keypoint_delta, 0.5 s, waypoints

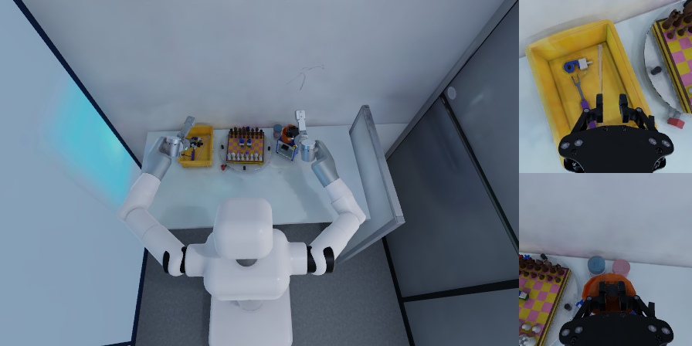R 179 1107 851, -16 50 85, 98 0 18, 16. L -311 1187 825, 21 74 64, 95 0 -31, 21. Camera 1339, 1 88 47, 100 -1 0

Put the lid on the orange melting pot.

R485501507507500501494500499 L500500500504500499496500501
